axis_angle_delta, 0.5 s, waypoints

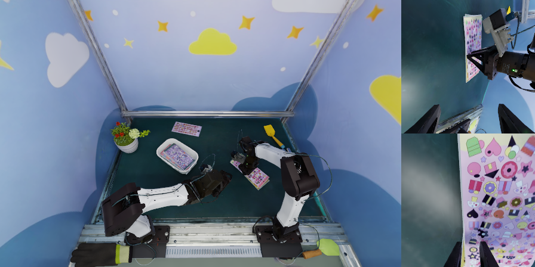R 304 -204 24, -2 -2 -100, 65 -76 0, 23. L 205 -67 132, 47 -66 -59, 33 -48 81, 70. Camera -123 65 893, 64 -1 -77, 0 -100 1

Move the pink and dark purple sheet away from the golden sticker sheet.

right position: -0.2 0.4 0.1; rotation: 0.72 -0.54 0.45 0.4; gripper: 0.0
left position: 0.0 0.0 0.0; rotation: -0.81 -0.10 -0.57 0.1; gripper: 7.0
